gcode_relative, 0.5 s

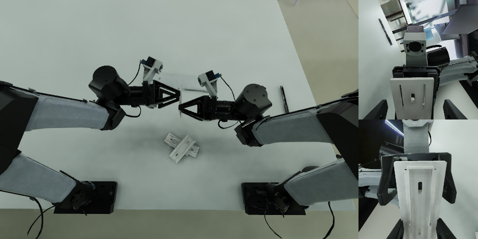R 244 -10 167, 5 100 0, 30 -1 -95, 39. L 278 10 181, 0 -100 -1, -33 -1 94, 65. Camera 53 -2 564, 36 1 -93, 1 -100 0

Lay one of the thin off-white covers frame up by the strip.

T1 G91 G1 X5.9 Y-7.9 Z-12.7 A-6.0 B6.6 C-5.5 S27.7
T2 G91 G1 X-10.6 Y80.0 Z-1.8 A7.9 B-0.6 C15.5 S66.1
